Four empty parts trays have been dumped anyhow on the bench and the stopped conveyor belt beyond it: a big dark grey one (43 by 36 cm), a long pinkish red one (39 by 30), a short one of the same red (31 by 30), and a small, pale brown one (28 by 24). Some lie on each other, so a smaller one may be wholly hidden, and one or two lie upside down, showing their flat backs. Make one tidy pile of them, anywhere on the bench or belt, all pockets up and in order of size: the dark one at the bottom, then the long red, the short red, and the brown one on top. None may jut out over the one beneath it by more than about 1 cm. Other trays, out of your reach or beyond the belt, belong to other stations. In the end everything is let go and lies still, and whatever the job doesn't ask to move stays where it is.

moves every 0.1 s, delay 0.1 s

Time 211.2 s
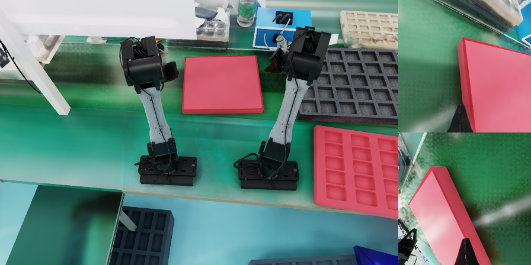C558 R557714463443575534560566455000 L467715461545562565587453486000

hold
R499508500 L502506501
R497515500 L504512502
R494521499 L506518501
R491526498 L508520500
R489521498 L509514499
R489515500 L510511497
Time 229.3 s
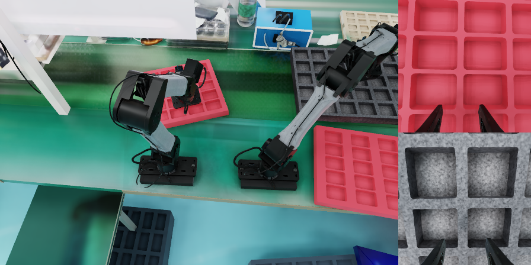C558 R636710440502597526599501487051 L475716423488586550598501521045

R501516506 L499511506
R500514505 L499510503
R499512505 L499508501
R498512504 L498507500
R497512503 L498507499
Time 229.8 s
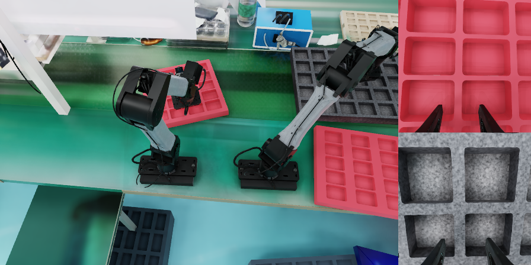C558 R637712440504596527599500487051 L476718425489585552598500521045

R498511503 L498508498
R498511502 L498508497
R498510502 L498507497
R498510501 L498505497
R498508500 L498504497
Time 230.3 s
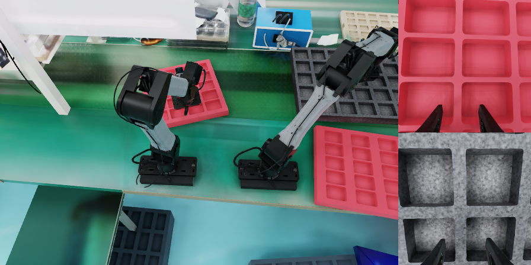C558 R637713441503596527599500488051 L476719426489585552598500521045

R499503500 L498504496
L499503496
R501498501 L499503496
R501498501 L499503496
L499503496
R501498501 L499503496
R501498501 L499503496
L499503496
R501498501 L499503496
R501498500 L499503497
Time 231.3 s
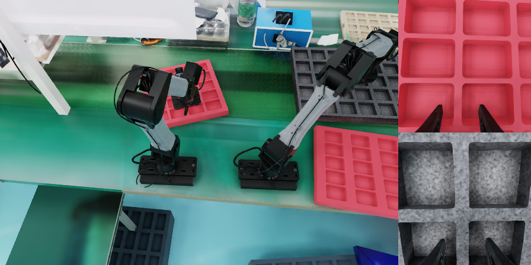C558 R637715441502596527599501487051 L475719426489585552598500521045

L499502497
L499502498
L499502497
R500499500500500500460 L499502497499500501460
R500499500500500500460 L499502497499500501460
R500499500500500500472 L503501499499501499474
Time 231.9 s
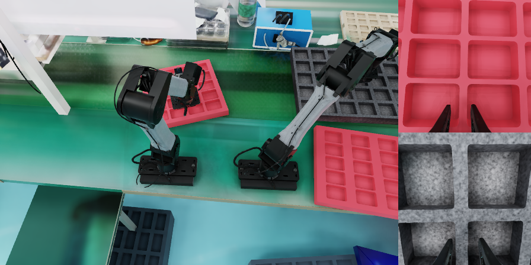C558 R636715441502596527599501488023 L474720425487584552598502522017

R502500499500500499493 L503500499499501499491
R502499499500500499493 L503500499499501499492
R502499499500500499493 L502500499499501500492
R502500499 L502500499
R502499500 L502500499
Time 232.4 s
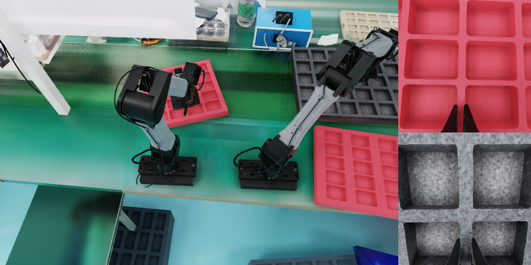C558 R636715441502596527599502488013 L474720425487585552598501522008

L502500499
L502500499
R502493498 L502496499
R502487497 L503491499
R501472493 L503479499
R500456490 L503467499
R488447486 L496453493
R476443481 L490443491503502500492
R459454478502498500490 L476451484506505499492
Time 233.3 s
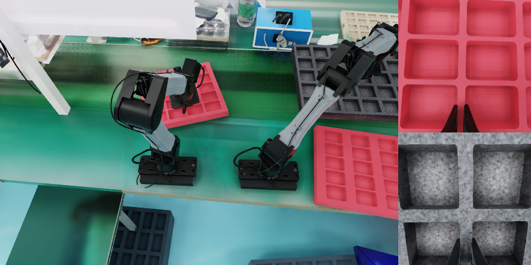C558 R635709439502597525599502487013 L473715421487588545598503521008

R449461479502498499490 L464462481508507499492
R441471483503497498490 L459476480508508500492
R437478490505497497490 L462486481506511502492
R432481494506497496490 L469487490506514502492
R431481495507499496490 L471484498508515502492
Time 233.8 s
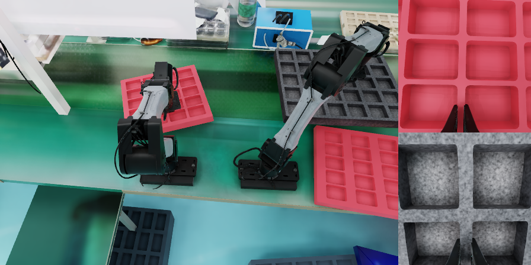C558 R612703428497598521599505491013 L457708408490589545598500522008

R431480496507500495490 L472482504510516503492
R432481497507501496490 L472481507511516504492
R431484498507502497490 L469481511511517504492
R430487499506503498490 L465480514511517505492
R429489501506503498490 L457478519512518506492
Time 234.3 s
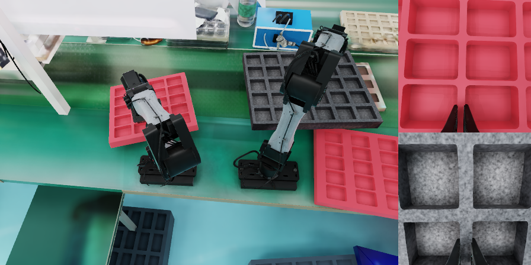C558 R581701425498598522600503497013 L444709401495590543599497517008

R429489504506504499490 L449474525514518508492
R429490507506505499490 L439471532515519510492
R430490510505507500490 L433473536515518511492
R431491513505508500490 L433473539514518512492
R432491515505509500490 L436473540514516513492
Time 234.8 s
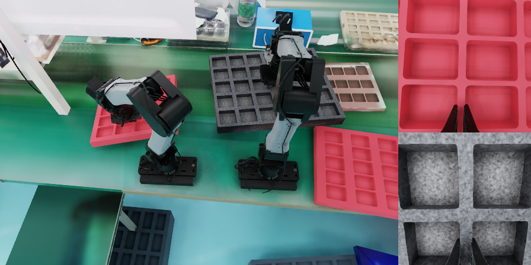C558 R549700426497598522600502503013 L427710402507590542599490506008

R435499519505510500490 L447475537514513513492
R437506525505510500490 L455476534513511513492
R452518526506510500490 L468478527512508511492
R465526525507509501490 L475478523511506511492
R481524521508508501490 L480477520511504510492
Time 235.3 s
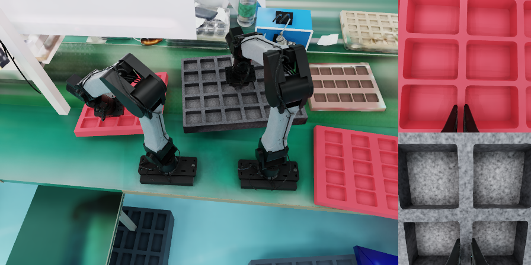C558 R522706430498598520600501502013 L415710408510589544600492495008

R491522516508507500490 L481477519511503510492
R498512511506505500490 L481477519511502510492
R498503509506503500490 L480477519511502510492
R499497509506502500490 L482479517509502509492
R499496507505502500490 L487483512507501507492
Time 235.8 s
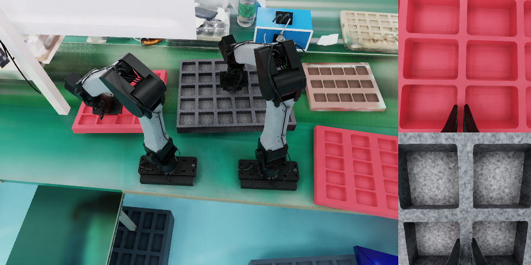C558 R519714433499597523600502497013 L412708411507587548600496492008

R500496504504502499490 L493489506504501504492
R501496503503502499490 L498495502
R501497503503501499490 L500499500
R500497502
R500496502
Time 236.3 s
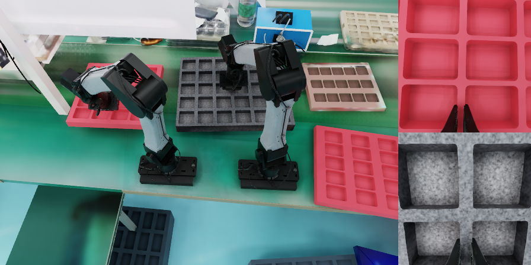C558 R519714434500597525600501495013 L410704413504585553600501491008

R499496501
R500496501
R500496501
R500496501
R500497501
R500498500
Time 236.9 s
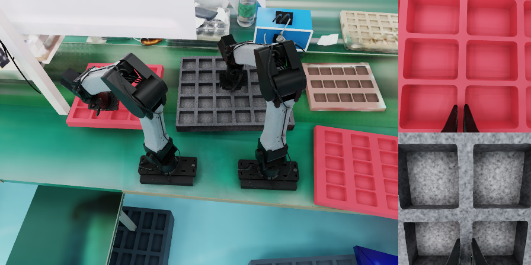C558 R519714435500597526600501495013 L410704413504585553600501491008

hold
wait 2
R500507500
R500514500499500501490
R500517500
R500518501
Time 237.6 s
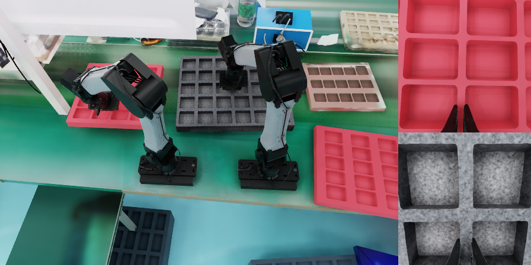C558 R519714435500596527600501495013 L410704413504585553600501491008

R499516502
R499516502
R499514501
R499513499497499500490
R500512499497499500490
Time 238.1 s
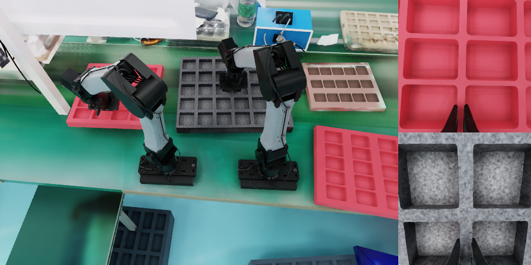C558 R518716435499596529600502495013 L410704413504585552600501491008

R500512499496500500490
R500512498496500500490
R499512498496500500490
R499509499
R499504500
hold
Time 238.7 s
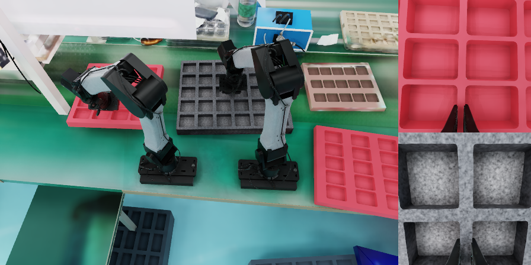C558 R518719435500597526600501495013 L410704413504585552600501491008

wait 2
R500500501500500500539
R500500500500500500539
R500499500500500500528
R501498498
R501493496
